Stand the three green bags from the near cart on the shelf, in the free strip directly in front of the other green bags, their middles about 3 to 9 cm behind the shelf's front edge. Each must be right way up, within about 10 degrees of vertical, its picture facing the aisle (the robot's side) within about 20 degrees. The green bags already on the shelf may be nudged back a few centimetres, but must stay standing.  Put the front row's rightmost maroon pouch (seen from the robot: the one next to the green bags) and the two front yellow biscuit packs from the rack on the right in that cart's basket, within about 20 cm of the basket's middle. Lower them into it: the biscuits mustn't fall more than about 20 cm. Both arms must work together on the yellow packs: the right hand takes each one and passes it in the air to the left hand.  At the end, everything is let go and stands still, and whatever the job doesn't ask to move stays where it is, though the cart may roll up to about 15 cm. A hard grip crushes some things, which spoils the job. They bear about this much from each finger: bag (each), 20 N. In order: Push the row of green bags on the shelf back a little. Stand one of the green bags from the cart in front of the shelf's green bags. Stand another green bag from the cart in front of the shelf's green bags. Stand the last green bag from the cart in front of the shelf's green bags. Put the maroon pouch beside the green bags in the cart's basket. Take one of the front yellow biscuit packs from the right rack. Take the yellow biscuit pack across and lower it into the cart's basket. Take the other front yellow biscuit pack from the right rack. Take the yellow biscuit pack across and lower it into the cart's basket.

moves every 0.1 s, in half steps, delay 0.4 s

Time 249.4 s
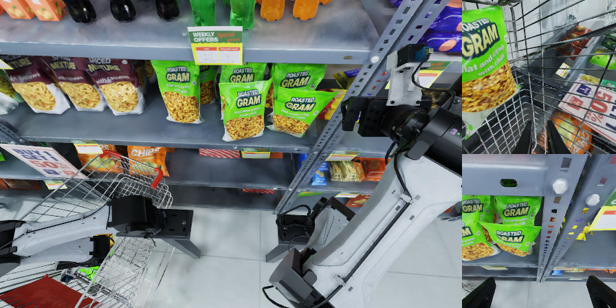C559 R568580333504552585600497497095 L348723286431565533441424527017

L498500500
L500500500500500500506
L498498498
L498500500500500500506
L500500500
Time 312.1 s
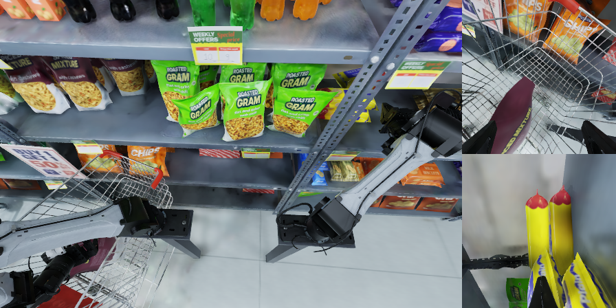C559 R635639391497509600499600491000 L373684285488564576593480531093

R477566561493450520500
R465556564491456518500
R457552570491458518500
R450554556489466519500
R448562540487472519500
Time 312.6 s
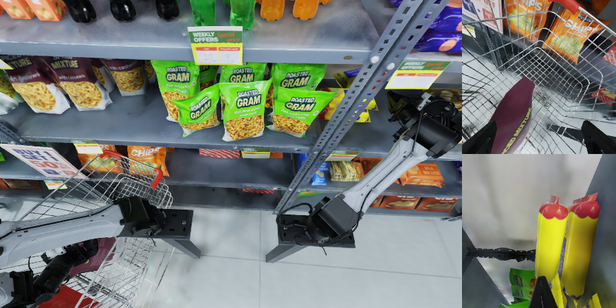C559 R642637404473499596506600503000 L373684285488564576593480531093

R458562504485484519500
R473554481487492517500
R484550465489500515500
R486538457490502510500
R496514454496504504500
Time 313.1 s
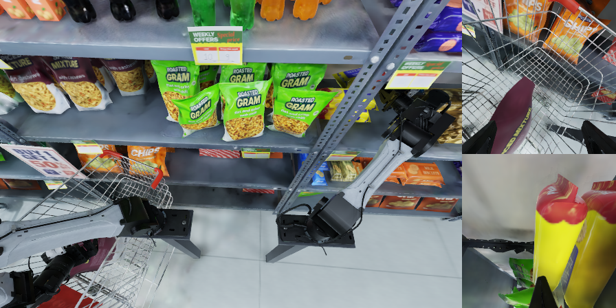C559 R635638416451498587505600505000 L373684285488564576593480531093

R502488454502506498500
R502476454506508494500
R496480452504508492500
R490488452502506494500
R488492452502506494500
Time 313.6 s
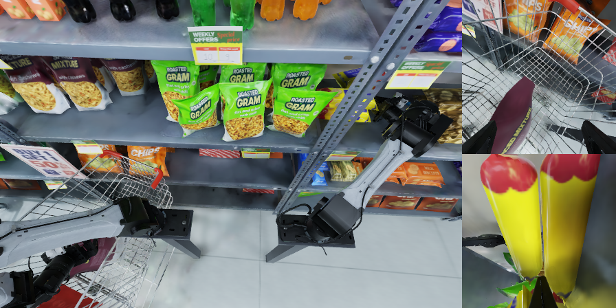C559 R631647409450500587495600497000 L373684285488564576593480531093

R486496453502506496500
R482498453502506496500
R482498453502506496500
R480496455504506496500
R496492454502508494500
